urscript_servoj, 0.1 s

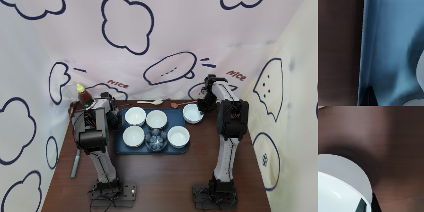R joints 0 125 102 -68 -6 0, 413 -211 51, -4 10 -99, -1 -100 -10, 7. L joints 10 107 65 -49 11 2, 313 255 16, 1 -18 -98, 14 -97 18, 0. Camera -156 43 925, 57 -1 -82, 2 -100 2
servoj([-0.0005, 2.1879, 1.7758, -1.1918, -0.0980, 0.0028]) # right
rq_move(235) # right
servoj([0.1750, 1.8598, 1.1265, -0.8602, 0.1861, 0.0331]) # left
rq_move(255) # left

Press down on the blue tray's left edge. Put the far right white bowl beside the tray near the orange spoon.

servoj([-0.0026, 2.1937, 1.7683, -1.1726, -0.0980, -0.0150]) # right
rq_move(185) # right
servoj([0.1575, 1.8693, 1.1042, -0.8196, 0.1444, 0.0036]) # left
